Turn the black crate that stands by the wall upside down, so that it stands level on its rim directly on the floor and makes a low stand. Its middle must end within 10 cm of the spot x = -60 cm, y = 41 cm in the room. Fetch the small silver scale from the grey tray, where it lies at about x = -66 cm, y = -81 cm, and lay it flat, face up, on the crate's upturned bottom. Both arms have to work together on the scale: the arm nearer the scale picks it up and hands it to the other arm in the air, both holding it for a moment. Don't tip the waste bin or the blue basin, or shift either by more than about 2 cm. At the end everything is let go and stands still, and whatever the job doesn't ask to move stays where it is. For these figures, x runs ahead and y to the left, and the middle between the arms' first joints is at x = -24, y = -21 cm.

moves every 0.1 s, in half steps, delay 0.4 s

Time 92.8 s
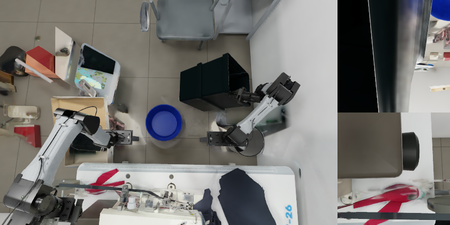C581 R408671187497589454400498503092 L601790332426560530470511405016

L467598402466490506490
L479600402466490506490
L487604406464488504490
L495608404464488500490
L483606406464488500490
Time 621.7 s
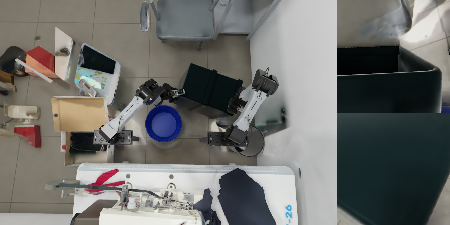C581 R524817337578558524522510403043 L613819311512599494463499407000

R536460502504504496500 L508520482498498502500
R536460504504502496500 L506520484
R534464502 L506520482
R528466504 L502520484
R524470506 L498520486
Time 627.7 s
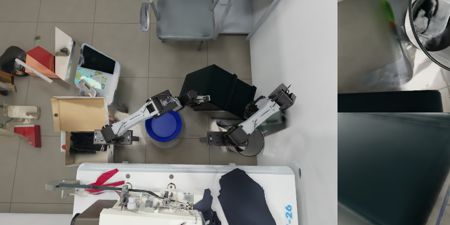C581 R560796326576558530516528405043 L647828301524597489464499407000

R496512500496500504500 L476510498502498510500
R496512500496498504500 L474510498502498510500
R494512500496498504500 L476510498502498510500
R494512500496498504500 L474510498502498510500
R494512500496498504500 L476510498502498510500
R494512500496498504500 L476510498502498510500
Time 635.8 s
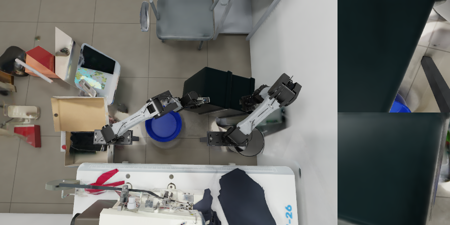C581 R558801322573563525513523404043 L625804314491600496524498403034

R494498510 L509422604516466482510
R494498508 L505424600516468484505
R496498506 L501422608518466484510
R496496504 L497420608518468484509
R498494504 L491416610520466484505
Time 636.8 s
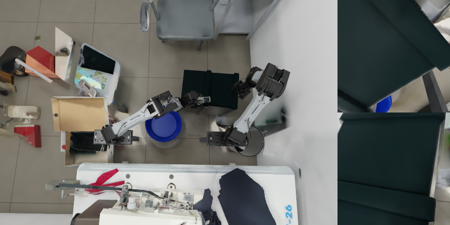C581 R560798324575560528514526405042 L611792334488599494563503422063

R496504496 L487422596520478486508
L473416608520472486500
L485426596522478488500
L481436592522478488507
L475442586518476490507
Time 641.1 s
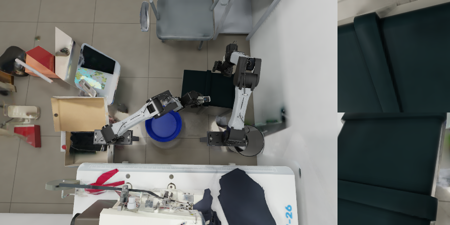C581 R560798324575560528514526405042 L585791368490599501594510466082

R422484513492494496495 L546498466496530500495
R444484516492496496495 L542504466496526500495
R444488514490498494500 L550508462494530500495
R438486508490500492500 L550510458494532500495
R424488505488500494500 L556508452492536500495
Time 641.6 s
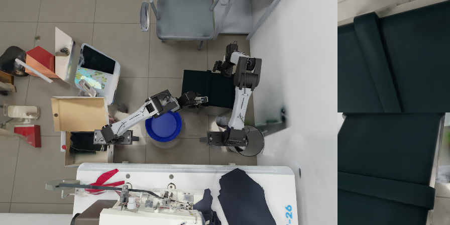C581 R554797324574561528516525405053 L585790368490599502592510463078

R444494506488500496500 L546506462494530500495
R446500508490500494500 L546506464494530500495
R442502508490500492500 L548508460496532500495
R424508509488500494500 L554508454494536500495
R442508508490500496500 L546508458494530500495
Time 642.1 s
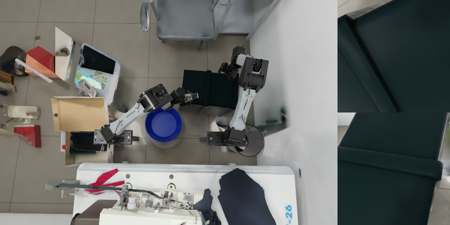C581 R539794327574561529520521404050 L593789363490599501584509447069

R446508508492502494500 L544510460494530500495
R444510508494504492500 L544510458494530500495
R426518507492504494500 L552512452492534500495
R442520504492504496500 L544512458494528498495
R440530498492504498500 L544514456494530498495
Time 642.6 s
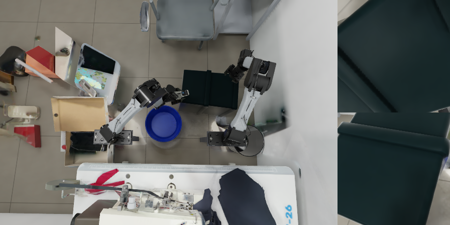C581 R526795330574561529524515404050 L601789359490599502574509433061

R436536496492506496500 L544514452494532500495
R420548493488506498500 L548516448492536500495
R432552488488504500500 L542516454494530500495
R430560480486506502506 L540520454494530498495
R426562477486506500506 L540524450494530500495
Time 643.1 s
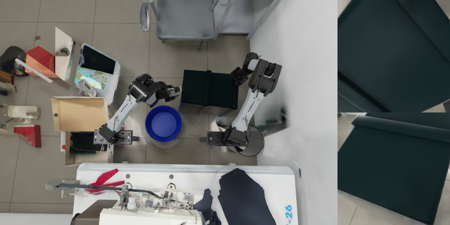C581 R516794335575559530527513405050 L608789355490600501563507423053

R414566479486506500500 L546526442492536500495
R430560478486506500500 L538524450492528500495
R434558474488508498500 L536532446492530500495
R432558474486508498500 L534542442492530500495
R420566477484506498500 L538550430490536502495
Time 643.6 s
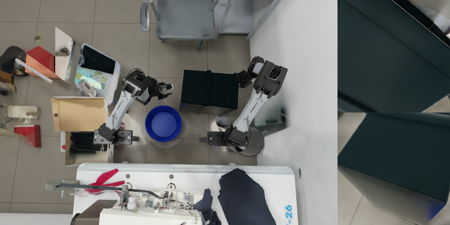C581 R504796339576557530529511405056 L616790350491600502549506413044

R438554482488506498500 L528548432488530504495
R444548486492508494500 L523564424486530504495
R442548486492508494500 L519580418484530506495
R428556486490506494500 L519596406482534508495
R444548482492506494500 L509588410480528508495
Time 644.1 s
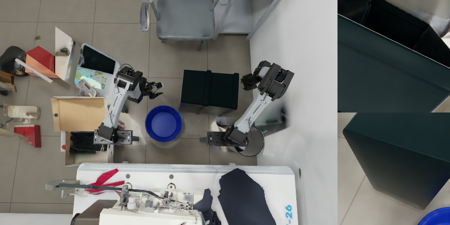C581 R486804342575560529532505405056 L626792346493600505530507405035

R476534476496508494500 L507592412482530508495
R498526470496510494500 L509598418484532506495
R504526466494510494500 L509610414484536508495
R504528466492508496500 L499620420484534508495
R504528468492506496500 L488622440488528506495
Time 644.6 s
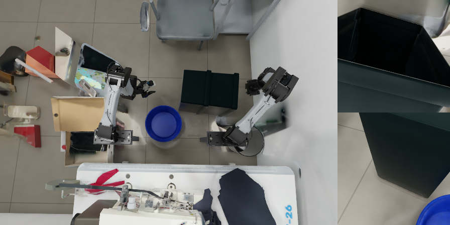C581 R473808346575560528534502406056 L634798339494600504513505401026

R504528468492506496500 L478622456488524504495
R502524472492504496500 L476594458488518504495
R500514482496502498500 L458566460490514504495
R502506494 L442542470492508504495
R502500500 L414538469492504512495
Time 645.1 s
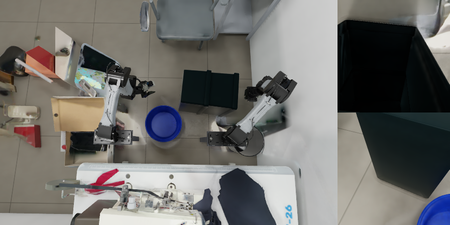C581 R473809345576559527532502405056 L637814332493600502495502400018

L390536461490504522495
L394530467494506522495
L400526467496510520495
L390524465496510522500
L390520467494510522500
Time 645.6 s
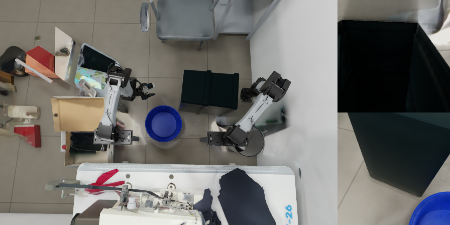C581 R474811342578558524530499405056 L631821332493600502490501400008

L400516471494512518500
L394516475496512520500
L386516477498510522500
L378516477498510526500
L374516475498510528500
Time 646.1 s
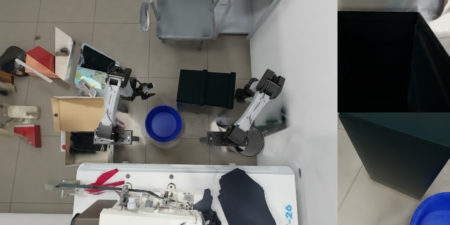C581 R474811342578558524530500405056 L622822331492600502485501401000

L374516477500510528500
L376516479500510528500
L376514479500510528500
L382514481500510528500
L388512481500510528500
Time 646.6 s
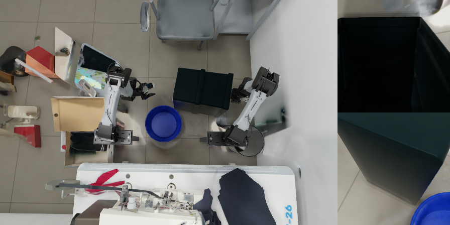C581 R474811342578558524530500405056 L616821331496600502478501402000

L406512481500506528500
L422512481500504526500
L434512484502500526500
L446512478500500522500
L452514474498498518500
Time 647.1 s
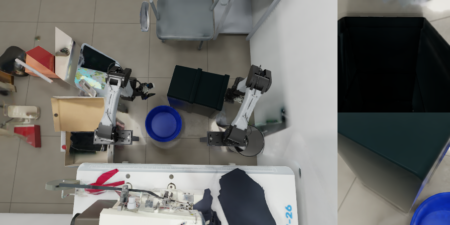C581 R474811342578558524530500405056 L605822331496600503471502404000

L456514470496500516500
L458516470496500514500
L464516466494500512500
L468516464494500512500
L472516462492500508500
L474518460492500508500
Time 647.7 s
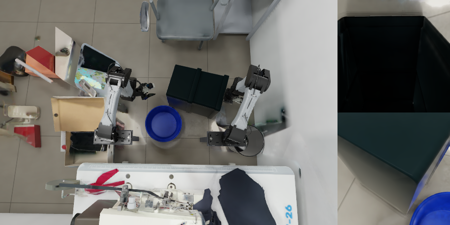C581 R474811342577558524530500405056 L603822331496600503468501405000

L474518460492500508500
L474518460492500508500
L474518460492500508500
L474518460492500508500
L474516462492500508500
L476516466492500508500
L478514472494498508500
L480514478494498508500
L482512482496498508500
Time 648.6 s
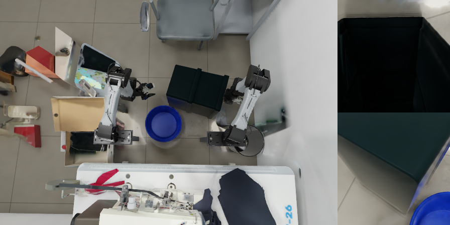C581 R474811342577558524530499405056 L603822330496600502467501406000

L482512482496498506500
L484510486498498506500
L486506490498498506500
L488506494
L490504498
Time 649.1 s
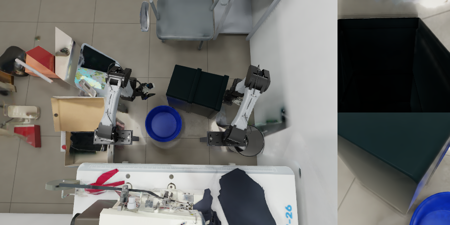C581 R474811342577558524530499405056 L602823328496600500467499406000

L494502502
L496500504
L496500504
L498500506
L498500504
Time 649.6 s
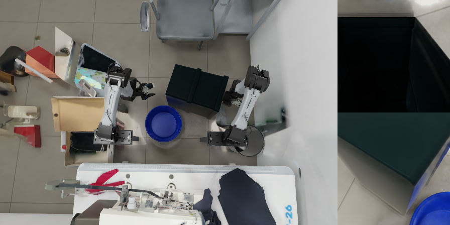C581 R474811342577558524530499405056 L601824326494600499467497406000

L498500504
L498500504
L498500504
L496500504
L496500504
L498498494502484500500
L500498482502470498500
L502496472502458498500
L506496466500452496500
L510494462500448496500
L516492460500448494500
L516488454500448492500
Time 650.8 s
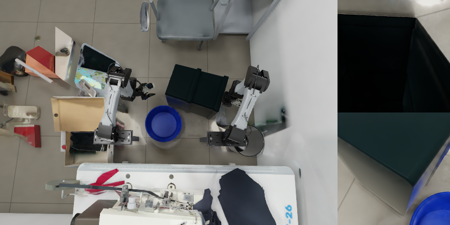C581 R474811342577558524530499405056 L600824325493600500473498404000

L520486450502450490500
L522488446502450486500
L522490446502450486500
L522488444502450484500
L522488442502452482500
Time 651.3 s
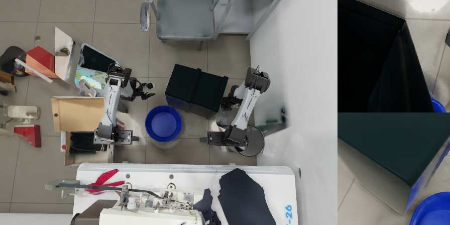C581 R474811342577558524530499405056 L596824315491600497504498400000

L510488462500452482500
L500490486498452482500
L502492524502468480500
L506494548504482480500
L514492572512496484500
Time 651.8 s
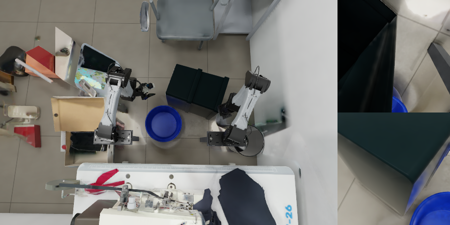C581 R474811342577558524530499405056 L592822302492600498536501407000

L519490596520502488500
L517484608524506490500
L513480616526508490500
L513478626526508488500
L517476636528510488500
